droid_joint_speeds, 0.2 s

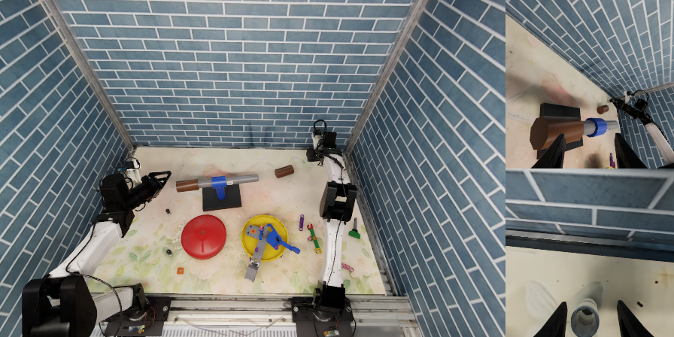R joints -9 156 141 -32 -12 -11, 673 -376 47, 69 9 -72, 13 -99 -1, 47. L joints 6 69 41 11 34 -50, 381 246 231, 83 -48 -27, -5 -54 84, 46. Camera -108 -59 899, 63 -1 -78, 0 -100 2

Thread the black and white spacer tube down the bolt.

[0.00, 0.00, 0.00, 0.00, 0.00, 0.00, 0.98, 0.00, 0.00, 0.00, 0.00, 0.00, 0.00, 0.50]
